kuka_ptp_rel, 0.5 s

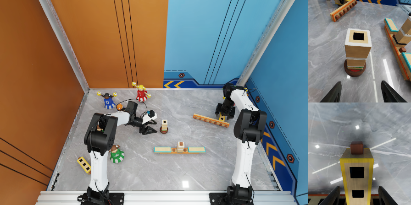R joints -8 138 122 -73 4 15, 464 -381 39, 0 -7 -100, -39 -92 7, 61. L joints -15 121 74 -21 60 58, 377 56 55, -4 -89 -46, -99 -1 11, 61. Camera -122 63 883, 64 0 -77, 0 -100 0

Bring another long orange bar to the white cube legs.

R: PTP_REL {A1 0.09, A2 -0.34, A3 -0.65, A4 0.50, A5 0.21, A6 -0.21}
R: GRIP(61.6)
L: PTP_REL {A1 -0.06, A2 0.00, A3 -0.05, A4 0.13, A5 0.06, A6 -0.39}
L: GRIP(62.5)
